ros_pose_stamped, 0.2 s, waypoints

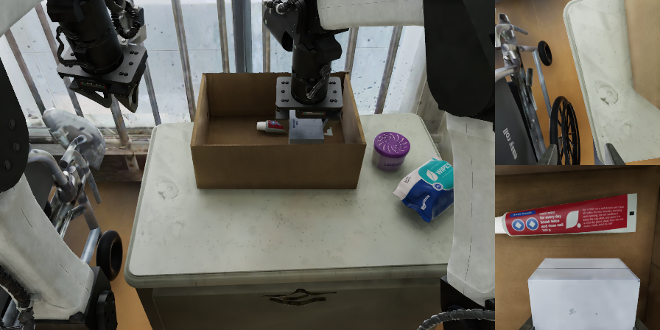R 373 -61 72, 19 -3 -98, -6 -100 2, 56. L 309 225 178, 25 1 -97, -20 -98 -6, 37. Camera -197 26 550, 71 2 -71, 1 -100 -2
right_pose: {position: {x: 0.3730, y: -0.0614, z: 0.0719}, orientation: {x: 0.995, y: -0.027, z: 0.098, w: 0.011}}
right_gripper: {position: 0.0560}
left_pose: {position: {x: 0.3093, y: 0.2255, z: 0.1775}, orientation: {x: -0.987, y: 0.104, z: -0.124, w: 0.018}}
left_gripper: {position: 0.0366}

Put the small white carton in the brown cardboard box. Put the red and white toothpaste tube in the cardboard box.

right_pose: {position: {x: 0.3698, y: -0.0543, z: 0.0480}, orientation: {x: 0.995, y: -0.012, z: 0.094, w: 0.005}}
right_gripper: {position: 0.0495}
left_pose: {position: {x: 0.2917, y: 0.2344, z: 0.1890}, orientation: {x: -0.990, y: 0.054, z: -0.130, w: 0.001}}
left_gripper: {position: 0.0377}
